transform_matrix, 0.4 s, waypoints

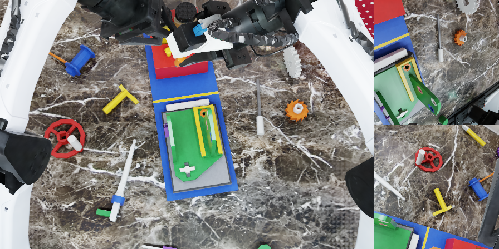R 346 3 253, -11 77 -63, 88 37 30, 14. L 391 39 247, -1 -62 -78, -7 -78 62, 33. Camera 1 -2 853, 36 1 -93, 0 -100 -1
right matrix: -0.464 0.880 -0.105 0.346 0.520 0.366 0.772 0.003 0.717 0.303 -0.627 0.253; gripper: 0.014
left matrix: 0.997 -0.072 -0.011 0.391 -0.063 -0.782 -0.620 0.039 0.036 0.619 -0.785 0.247; gripper: 0.033

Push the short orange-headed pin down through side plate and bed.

right matrix: -0.317 0.914 -0.255 0.347 0.644 0.404 0.650 -0.036 0.697 0.041 -0.716 0.128; gripper: 0.000
left matrix: 0.764 -0.569 -0.305 0.374 -0.613 -0.491 -0.619 0.027 0.202 0.659 -0.724 0.137; gripper: 0.034
